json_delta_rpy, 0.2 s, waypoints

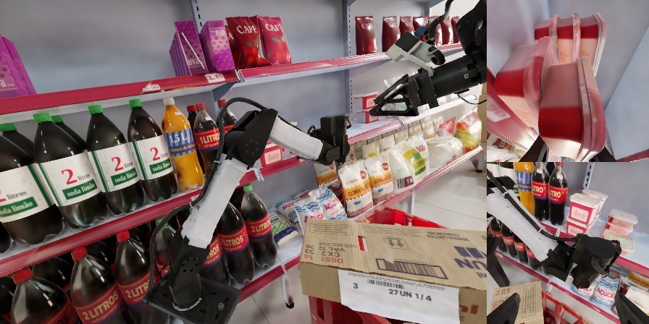R 338 -87 752, 22 93 -28, 97 -18 14, 91. L 561 103 630, 83 56 -1, 2 -1 100, 33. Camera -210 -28 813, 83 48 -28, 45 -88 -19

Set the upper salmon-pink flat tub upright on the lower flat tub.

{"right": {"position": {"x": 0.2, "y": -0.1, "z": 0.0}}, "left": {"position": {"x": -1.0, "y": -0.3, "z": -5.5}, "rotation": {"roll": 0.2, "pitch": 0.6, "yaw": 0.0}, "grip": 0.74}}
